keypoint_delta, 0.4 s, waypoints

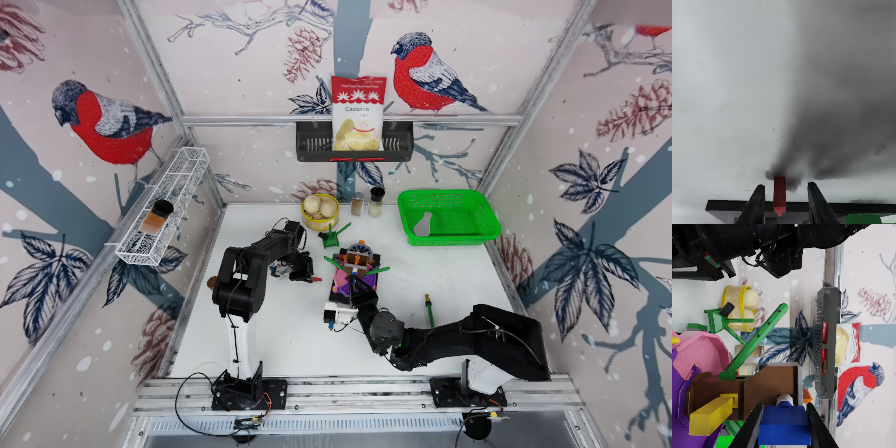R 54 704 378, -34 0 94, 0 -100 0, 29. L -89 880 491, 38 92 -1, 3 -1 100, 28. Camera 901, 0 76 65, 100 -1 0

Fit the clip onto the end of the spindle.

R500500500500471500500530500 L503505497499500504497501495
